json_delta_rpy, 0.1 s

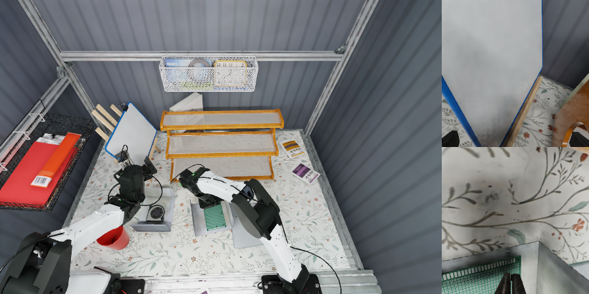R 315 -52 26, 17 -33 -93, 17 -92 36, 3. L 407 269 191, 92 29 -28, 35 -91 21, 92. Camera -79 -46 880, 63 -3 -77, -3 -100 1

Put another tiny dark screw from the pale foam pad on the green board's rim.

{"right": {"position": {"x": -0.3, "y": 0.2, "z": 0.2}, "grip": 0.00}}
